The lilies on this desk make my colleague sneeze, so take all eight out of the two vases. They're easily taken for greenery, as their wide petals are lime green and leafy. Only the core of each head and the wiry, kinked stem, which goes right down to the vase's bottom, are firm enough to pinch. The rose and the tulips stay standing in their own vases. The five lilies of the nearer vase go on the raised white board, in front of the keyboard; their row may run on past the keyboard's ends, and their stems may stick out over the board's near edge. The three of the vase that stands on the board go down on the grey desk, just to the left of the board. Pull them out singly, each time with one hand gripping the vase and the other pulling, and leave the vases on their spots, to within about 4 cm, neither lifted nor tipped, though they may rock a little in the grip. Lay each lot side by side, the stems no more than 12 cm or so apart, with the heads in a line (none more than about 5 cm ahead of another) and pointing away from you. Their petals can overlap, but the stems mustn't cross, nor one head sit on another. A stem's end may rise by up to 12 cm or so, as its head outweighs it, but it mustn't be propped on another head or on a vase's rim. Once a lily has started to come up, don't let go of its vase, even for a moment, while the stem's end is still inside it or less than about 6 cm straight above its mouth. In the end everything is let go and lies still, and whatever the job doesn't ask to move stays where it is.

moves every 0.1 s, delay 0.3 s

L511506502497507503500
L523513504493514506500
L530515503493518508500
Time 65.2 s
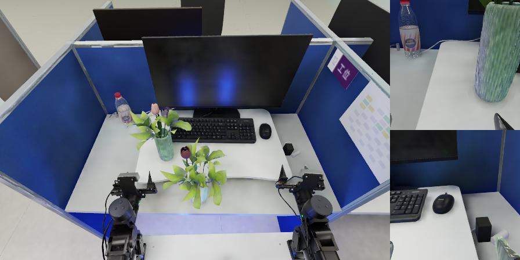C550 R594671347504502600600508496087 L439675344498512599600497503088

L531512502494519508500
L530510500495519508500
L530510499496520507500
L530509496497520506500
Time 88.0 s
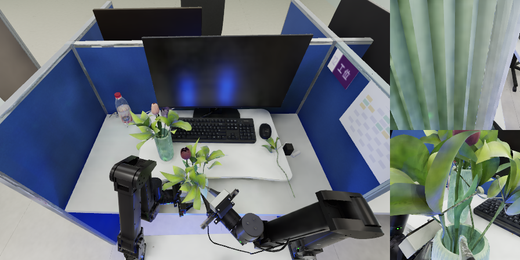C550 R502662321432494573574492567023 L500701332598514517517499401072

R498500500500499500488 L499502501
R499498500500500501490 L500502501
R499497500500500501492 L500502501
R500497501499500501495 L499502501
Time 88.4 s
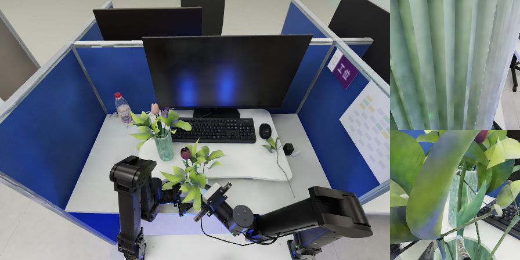C550 R497663326431495573573492568016 L500701332598514517517499401072

L499502502
L499502502
L499502501
R500499500500500501504 L499502501
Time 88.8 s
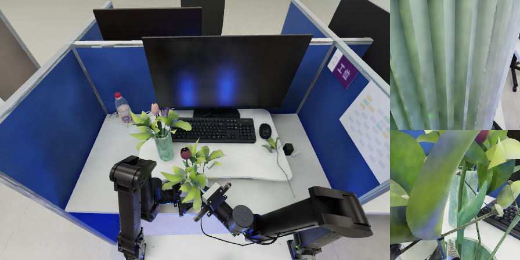C550 R497663326431495573573492568004 L500701332598514517517499401072

R499487499 L500502501
R499473498 L500502501
R499463496 L499502501
R499462495 L499502502
R499459493 L499502501
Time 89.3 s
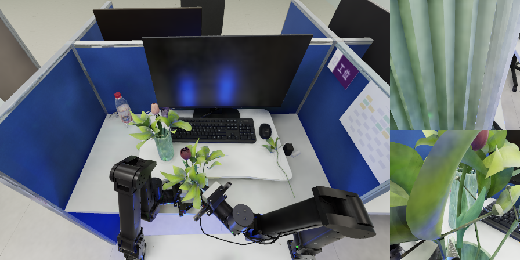C550 R496657325431493572573493568003 L500701332598514517517499401072

R498457492500500497500 L499502501
R498456490500500497500 L500502501
R498456489500501496500 L500502501
R498456488500501496500 L499502502
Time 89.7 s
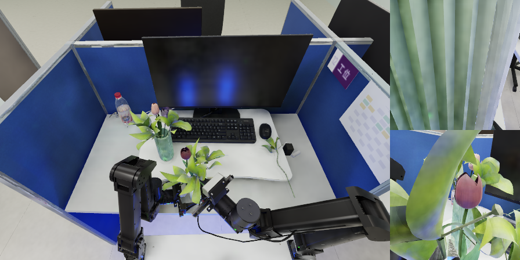C550 R496641323431492572572495569003 L500701332598514517517499401072

R498455489500501497500 L499502502
R498454491501501497500 L499502501
R498451492501501497500 L499502501
R498473495501501496500 L500502501
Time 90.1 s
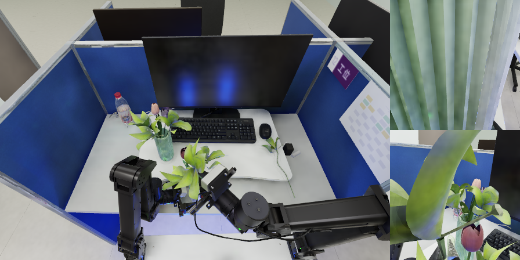C550 R494621319431493572572495569003 L500701332598514517517499401072

R499495498500501496500 L500502501
R499507499500501496500 L499502501
R499504499 L499502502
L499502502
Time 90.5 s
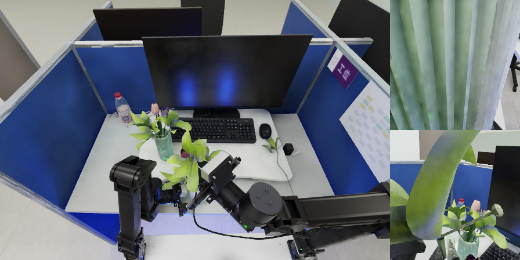C550 R494605316431492572572495569003 L500701332598514517517499401072

L499502501
L500502501
L500502501
L499502501
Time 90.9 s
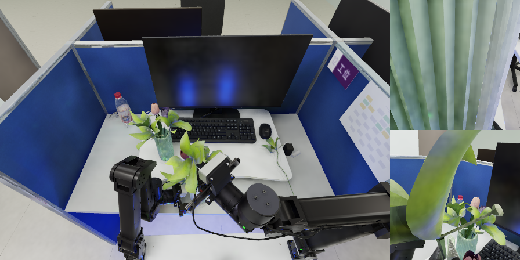C550 R494606316431494572573494568003 L500701332598514517517499401072

R511508508496501498500 L499502502
R522516515491503497500 L499502501
R528521519488504496500 L499502501
R518517513491503497500 L499502501
R517519512491502497500 L500502501
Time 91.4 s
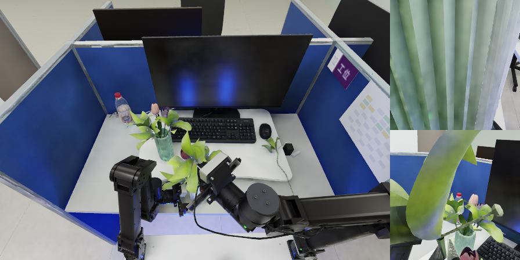C550 R496608318432497573573493568003 L500701332598514517517499401072

R522522515489503497500 L500502501
R528523519487504497500 L499502502
R519517513491503498500 L499502502
R518518512490502497500 L499502501
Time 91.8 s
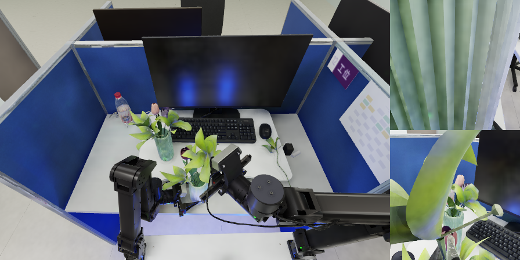C550 R506615325437510577577499564003 L500701332598514517517499401072

R522521515489503497500 L499502501
R528523518487504497500 L499502501
R519515511491502498500 L500502501
R518517511490502498500 L500502501
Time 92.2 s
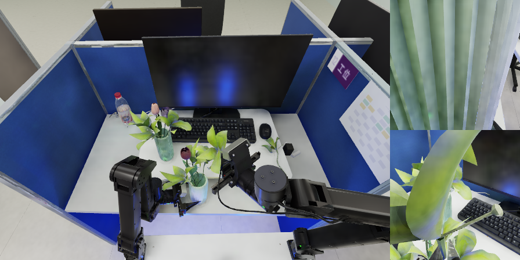C550 R513621330440521577580503561003 L500701332598514517517499401072

R522520515489503497500 L499502501
R528522518487505497500 L499502502
R518515510491502498500 L499502502
R518515510491502498500 L499502501
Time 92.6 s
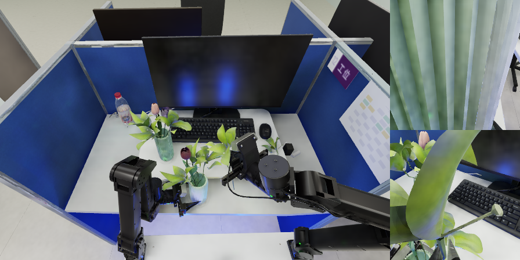C550 R522627336445533577582507556003 L500701332598514517517499401072

R523517514489503498500 L500502501
R528520517488504497500 L500502501
R518514510491502499500 L499502501
R517514510491502498500 L499502502
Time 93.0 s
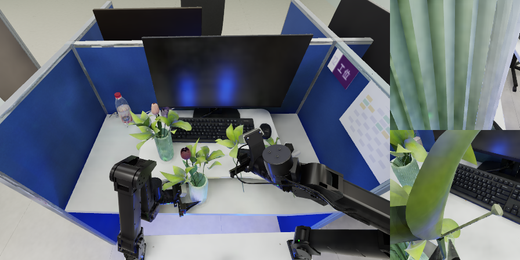C550 R532635343451547574586511549003 L500701332598514517517499401072

R522516514490503498500 L499502502
R527521517488504497500 L499502501
R517515510491501498500 L500502501
R517514510491501497500 L500502501
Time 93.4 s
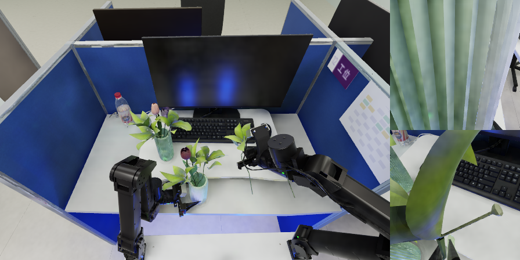C550 R539640348455556570588515544003 L500701332598514517517499401072

R522516513490502497500 L499502501
R527521517488504496500 L499502502
R517515510491501498500 L499502502
R517514509491501498500 L499502501
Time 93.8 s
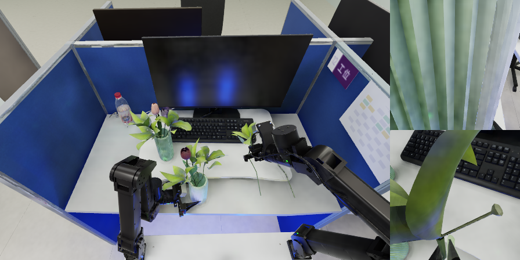C550 R547646353461566564591517537003 L500701332598514517517499401072

R522516512490502497500 L499502501
R526522516488504496500 L500502501
R516515509491502498500 L500502501
R516515508491501498500 L499502501
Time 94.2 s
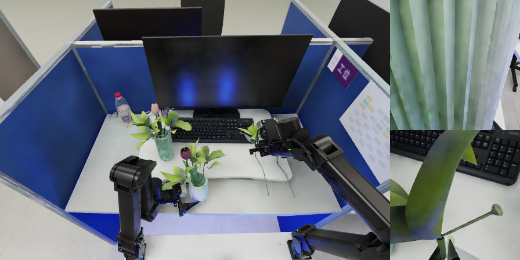C550 R557653360468576556594518529003 L500701332598514517517499401072

R520517512489502497500 L499502502
R524522514487504496500 L499502501
R522524512485504497500 L499502501
R522525512484504497500 L499502501
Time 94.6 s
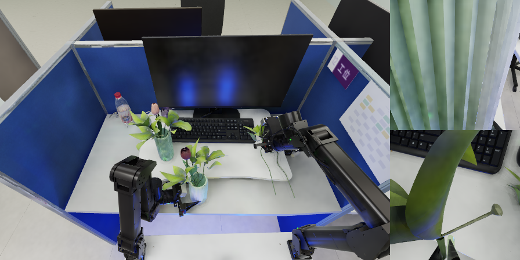C550 R564659365472583549595518524003 L500701332598514517517499401072

R517522508486503497500 L500502501
R515524506485504496500 L500502501
R515528508483506495500 L499502501
R512521504487505496500 L499502502
